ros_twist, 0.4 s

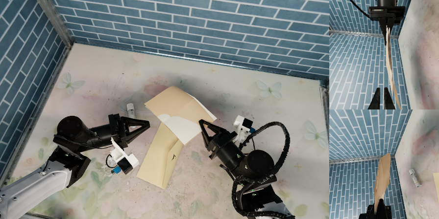R 389 -59 196, 70 71 -9, -11 -1 -99, 1. L 348 101 209, 45 -89 -3, -9 -1 -100, 7. Camera 159 6 763, 41 8 -91, 19 -98 0

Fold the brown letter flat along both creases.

right_twist: {linear: {x: 0.001, y: 0.002, z: 0.001}, angular: {x: 0.00, y: 0.00, z: 0.00}}
right_gripper: {position: 0.000}
left_twist: {linear: {x: 0.000, y: 0.000, z: 0.000}, angular: {x: 0.00, y: 0.00, z: 0.00}}
left_gripper: {position: 0.006}
